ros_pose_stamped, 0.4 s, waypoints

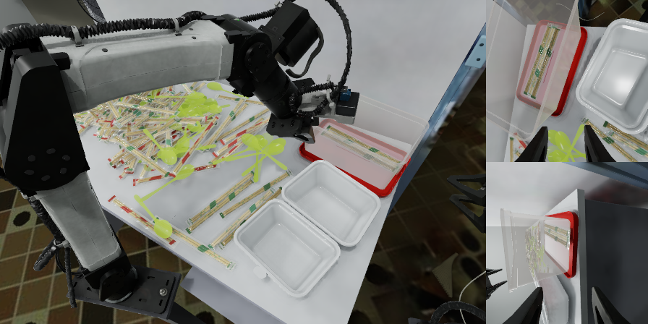R 266 -294 72, 63 64 -44, -20 -41 -89, 49. L 305 -15 163, 17 -50 -85, -95 14 -27, 35. Camera -82 -5 583, 57 20 -80, 20 -97 -10
right_pose: {position: {x: 0.2665, y: -0.2937, z: 0.0718}, orientation: {x: -0.807, y: 0.261, z: -0.237, w: 0.474}}
right_gripper: {position: 0.0492}
left_pose: {position: {x: 0.3052, y: -0.0152, z: 0.1631}, orientation: {x: 0.604, y: -0.750, z: 0.254, w: 0.094}}
left_gripper: {position: 0.0348}

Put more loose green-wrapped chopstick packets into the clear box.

right_pose: {position: {x: 0.2654, y: -0.2931, z: 0.0708}, orientation: {x: -0.808, y: 0.261, z: -0.237, w: 0.472}}
right_gripper: {position: 0.0498}
left_pose: {position: {x: 0.2772, y: 0.0787, z: 0.1479}, orientation: {x: 0.796, y: -0.516, z: 0.301, w: 0.095}}
left_gripper: {position: 0.0337}
